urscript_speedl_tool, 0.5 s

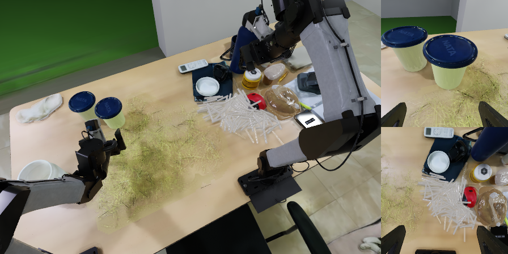R 192 432 499, -21 88 42, 91 2 42, 92. L -314 655 375, -18 34 92, 98 -3 20, 92. Camera 742, -1 85 52, 100 1 0

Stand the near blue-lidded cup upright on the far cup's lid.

speedl(in_tool([0.000, 0.000, 0.000, 0.00, 0.00, 0.00]), a=5) # right
rq_move(0) # right
speedl(in_tool([-0.010, 0.015, 0.014, -0.01, 0.05, 0.01]), a=5) # left
rq_move(0) # left
